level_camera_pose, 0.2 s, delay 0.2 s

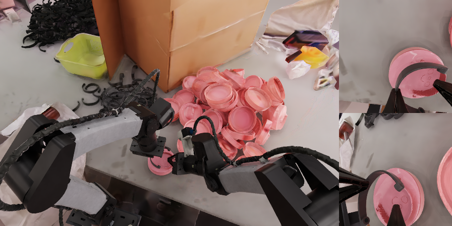R 6 677 354, -66 59 46, 74 58 34, 0. L -61 657 367, 2 99 15, 98 1 -22, 3. Camera 717, 0 77 64, 100 0 0
R502669339434559546574558534000 L485664342502599515598501478003

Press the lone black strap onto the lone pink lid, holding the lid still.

R502669339434559546575558534000 L486667342504599516597501475000
